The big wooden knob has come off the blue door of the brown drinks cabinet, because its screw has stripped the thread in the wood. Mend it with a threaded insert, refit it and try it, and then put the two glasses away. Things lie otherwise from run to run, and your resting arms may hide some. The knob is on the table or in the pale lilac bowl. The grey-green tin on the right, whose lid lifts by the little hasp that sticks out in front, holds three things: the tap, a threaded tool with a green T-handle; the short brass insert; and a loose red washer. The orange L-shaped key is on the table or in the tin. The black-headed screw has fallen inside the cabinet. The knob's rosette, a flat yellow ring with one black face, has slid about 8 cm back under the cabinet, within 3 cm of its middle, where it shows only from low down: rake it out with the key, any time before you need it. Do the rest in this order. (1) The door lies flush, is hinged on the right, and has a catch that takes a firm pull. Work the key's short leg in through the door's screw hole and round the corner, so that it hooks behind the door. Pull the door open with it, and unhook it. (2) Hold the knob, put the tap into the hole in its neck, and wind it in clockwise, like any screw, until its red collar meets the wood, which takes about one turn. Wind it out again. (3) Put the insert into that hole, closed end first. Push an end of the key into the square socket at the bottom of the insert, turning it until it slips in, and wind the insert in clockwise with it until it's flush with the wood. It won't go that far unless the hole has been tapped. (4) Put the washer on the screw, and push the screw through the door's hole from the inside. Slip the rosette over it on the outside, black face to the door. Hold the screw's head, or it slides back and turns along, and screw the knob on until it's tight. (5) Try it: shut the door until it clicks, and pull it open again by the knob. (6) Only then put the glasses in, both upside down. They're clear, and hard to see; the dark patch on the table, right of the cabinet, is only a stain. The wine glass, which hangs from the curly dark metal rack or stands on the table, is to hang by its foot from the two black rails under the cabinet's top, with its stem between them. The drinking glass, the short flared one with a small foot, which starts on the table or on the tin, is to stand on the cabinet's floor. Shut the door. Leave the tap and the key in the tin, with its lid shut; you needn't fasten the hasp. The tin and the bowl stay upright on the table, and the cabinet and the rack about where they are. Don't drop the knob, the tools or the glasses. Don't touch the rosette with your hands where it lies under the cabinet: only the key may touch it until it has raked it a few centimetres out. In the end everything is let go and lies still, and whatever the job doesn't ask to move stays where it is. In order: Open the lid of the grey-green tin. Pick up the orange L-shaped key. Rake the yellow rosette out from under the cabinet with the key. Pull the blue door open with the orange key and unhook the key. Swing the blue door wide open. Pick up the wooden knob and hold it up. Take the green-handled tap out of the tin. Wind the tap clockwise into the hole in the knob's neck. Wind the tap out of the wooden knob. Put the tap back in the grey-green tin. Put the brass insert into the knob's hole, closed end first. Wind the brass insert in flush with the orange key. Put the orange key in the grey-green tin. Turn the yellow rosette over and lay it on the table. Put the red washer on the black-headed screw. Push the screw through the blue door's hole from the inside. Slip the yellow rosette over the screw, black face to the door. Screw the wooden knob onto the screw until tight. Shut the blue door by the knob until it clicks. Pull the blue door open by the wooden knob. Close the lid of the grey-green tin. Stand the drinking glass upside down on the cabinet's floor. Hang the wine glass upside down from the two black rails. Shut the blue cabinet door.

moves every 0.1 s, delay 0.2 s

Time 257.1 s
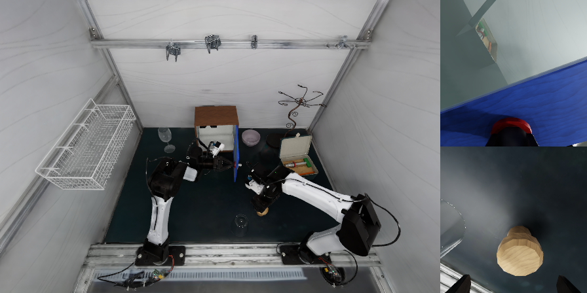C550 R547697330496600502576502566074 L518686376600500494499405469024

R507503496498498497500 L499501499449500502490
R507503495498499496500 L499501499464499502490
R508503494497499496500 L500501498479499501490
R508502495497499496500 L499501498489499501490
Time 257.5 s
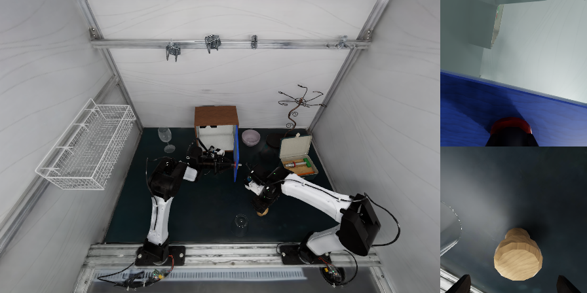C550 R547698330496600503574501567074 L518686376600500494502404529024

R507502494497499497500 L499501498494499501490
R506502495497499497500 L499501499497499500490
R505501496498500498500
R503501498
